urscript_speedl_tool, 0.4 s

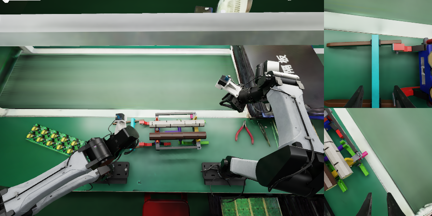R 260 593 274, -43 88 21, 55 7 83, 24. L -161 685 148, 10 87 49, 99 -14 4, 46. Camera 773, -1 92 38, 100 2 0

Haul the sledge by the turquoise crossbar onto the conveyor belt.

speedl(in_tool([0.000, 0.000, 0.000, 0.00, 0.00, 0.00]), a=5) # right
rq_move(190) # right
speedl(in_tool([0.001, 0.001, 0.001, -0.01, -0.01, 0.00]), a=5) # left
rq_move(131) # left
